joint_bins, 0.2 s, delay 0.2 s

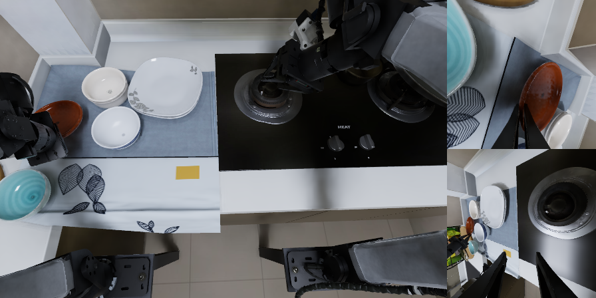R joints 7 95 79 -49 -27 19, 379 -130 167, 32 49 -81, -2 -85 -52, 46. L joints 18 84 43 -21 -15 -91, 300 393 62, 36 39 -85, 83 28 48, 9. Camera 61 -1 543, 39 -3 -92, -4 -100 2

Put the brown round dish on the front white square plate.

128 128 128 128 128 128 127 101 133 134 123 122 116 0
